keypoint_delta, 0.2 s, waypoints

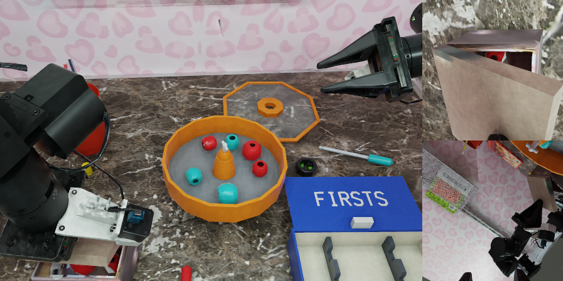R 166 286 421, -96 27 0, 17 60 -78, 32. L -176 406 243, 1 98 21, -10 21 -97, 1. Camera 543, 0 70 71, 100 0 0

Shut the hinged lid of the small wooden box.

R500500500 L496516488503499505502500496
